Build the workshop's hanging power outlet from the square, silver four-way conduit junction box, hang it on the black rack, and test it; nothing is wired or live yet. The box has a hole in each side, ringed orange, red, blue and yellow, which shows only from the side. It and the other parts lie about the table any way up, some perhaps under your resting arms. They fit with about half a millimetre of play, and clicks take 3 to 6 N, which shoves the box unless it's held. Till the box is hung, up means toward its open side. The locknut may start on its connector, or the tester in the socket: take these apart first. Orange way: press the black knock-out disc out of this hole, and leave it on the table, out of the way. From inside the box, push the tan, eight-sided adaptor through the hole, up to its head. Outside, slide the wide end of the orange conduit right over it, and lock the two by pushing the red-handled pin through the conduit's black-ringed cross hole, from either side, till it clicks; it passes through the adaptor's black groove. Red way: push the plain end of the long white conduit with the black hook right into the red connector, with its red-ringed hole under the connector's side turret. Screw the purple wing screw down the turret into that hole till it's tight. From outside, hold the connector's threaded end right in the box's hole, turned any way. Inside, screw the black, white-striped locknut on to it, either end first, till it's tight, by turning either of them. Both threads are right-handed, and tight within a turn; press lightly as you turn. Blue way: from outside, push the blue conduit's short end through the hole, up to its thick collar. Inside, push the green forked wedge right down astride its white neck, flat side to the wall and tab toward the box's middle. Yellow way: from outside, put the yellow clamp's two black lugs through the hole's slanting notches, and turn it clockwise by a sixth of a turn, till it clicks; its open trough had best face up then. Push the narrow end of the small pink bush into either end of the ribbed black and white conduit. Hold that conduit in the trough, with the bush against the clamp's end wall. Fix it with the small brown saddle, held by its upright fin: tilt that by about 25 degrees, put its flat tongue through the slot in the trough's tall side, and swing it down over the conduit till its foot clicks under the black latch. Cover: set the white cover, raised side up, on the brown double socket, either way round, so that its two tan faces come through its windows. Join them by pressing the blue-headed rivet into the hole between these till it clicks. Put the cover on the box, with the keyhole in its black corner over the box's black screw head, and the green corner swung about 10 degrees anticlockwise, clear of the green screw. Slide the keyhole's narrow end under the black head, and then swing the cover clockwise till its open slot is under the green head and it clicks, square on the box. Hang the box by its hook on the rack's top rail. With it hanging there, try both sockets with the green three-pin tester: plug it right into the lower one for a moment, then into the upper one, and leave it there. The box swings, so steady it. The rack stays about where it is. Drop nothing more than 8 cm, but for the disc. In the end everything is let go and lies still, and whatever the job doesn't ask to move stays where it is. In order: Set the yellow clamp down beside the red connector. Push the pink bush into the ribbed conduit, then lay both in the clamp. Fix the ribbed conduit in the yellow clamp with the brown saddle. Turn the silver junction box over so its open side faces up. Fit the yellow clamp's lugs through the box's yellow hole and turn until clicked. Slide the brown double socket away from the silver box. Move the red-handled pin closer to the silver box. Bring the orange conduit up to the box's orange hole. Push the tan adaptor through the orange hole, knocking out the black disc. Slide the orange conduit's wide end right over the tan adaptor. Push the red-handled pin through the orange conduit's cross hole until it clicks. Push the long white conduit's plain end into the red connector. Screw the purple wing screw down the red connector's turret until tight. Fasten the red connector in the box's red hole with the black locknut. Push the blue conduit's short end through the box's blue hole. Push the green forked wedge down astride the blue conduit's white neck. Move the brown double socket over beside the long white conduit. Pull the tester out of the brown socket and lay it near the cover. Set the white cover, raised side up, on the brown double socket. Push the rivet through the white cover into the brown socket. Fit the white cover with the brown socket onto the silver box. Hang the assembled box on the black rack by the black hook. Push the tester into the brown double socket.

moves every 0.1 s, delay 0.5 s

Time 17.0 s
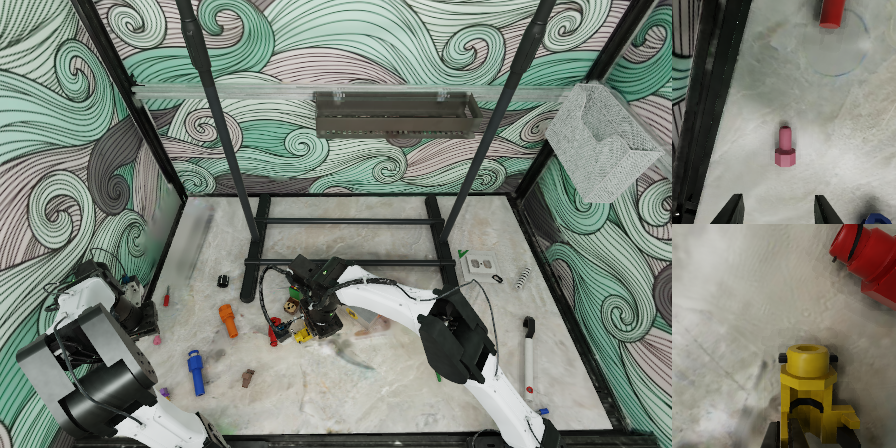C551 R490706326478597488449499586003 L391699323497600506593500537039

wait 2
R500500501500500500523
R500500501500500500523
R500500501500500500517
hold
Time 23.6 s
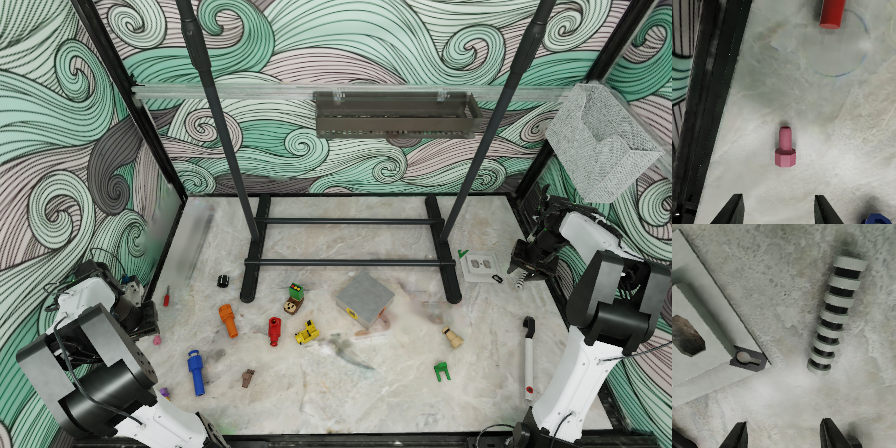C551 R626697364496600502585504448038 L391699323497600506593501537039

R514501500499508496500
R512500500499506497500
R510499499499505497500
R508499499500503497500
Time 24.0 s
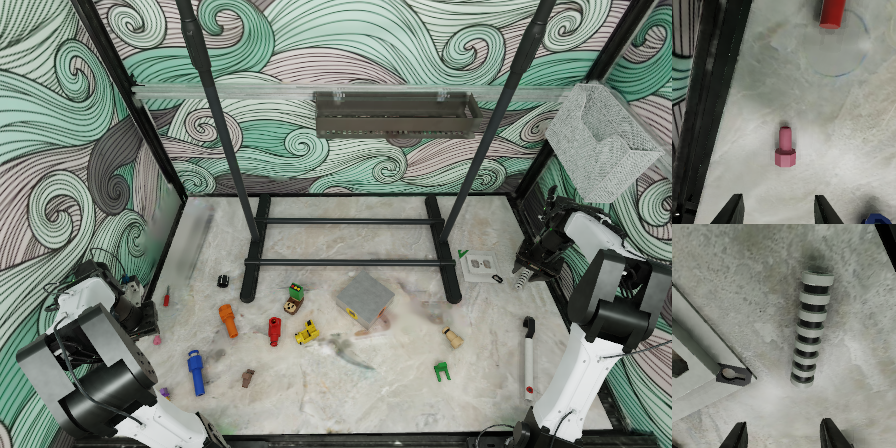C551 R630698364496600501581504442038 L391699323497600506593501537039

R506498499500503497500
R506498499500502497500
R506498499500502497500
R506498499500502497500
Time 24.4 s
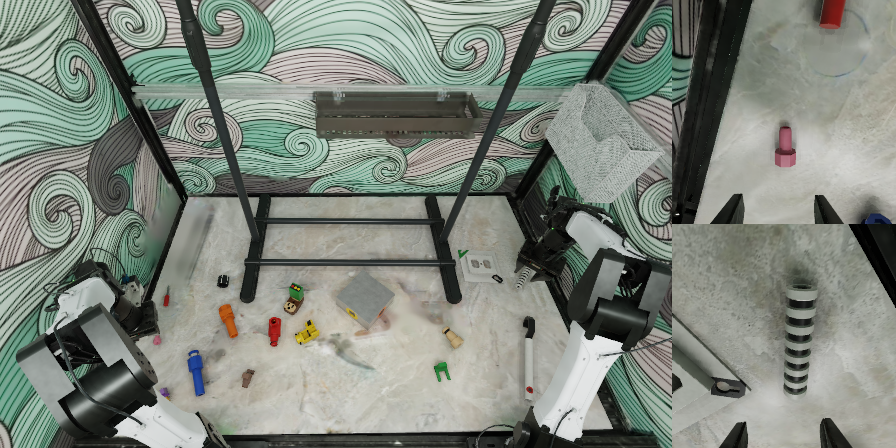C551 R632699365497600501578503438038 L391699323497600506593501537039

R504498499500502497500
R503498500
hold
hold
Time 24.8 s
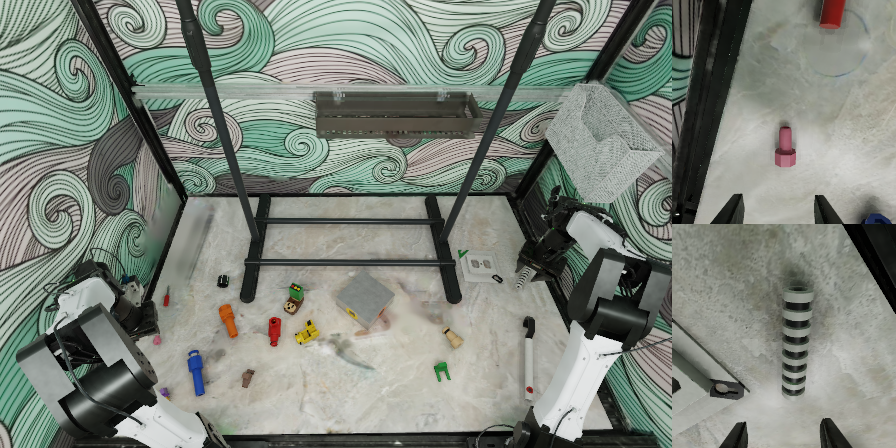C551 R632699365497600501578503437038 L391699323497600506593501537039

hold
hold
hold
hold
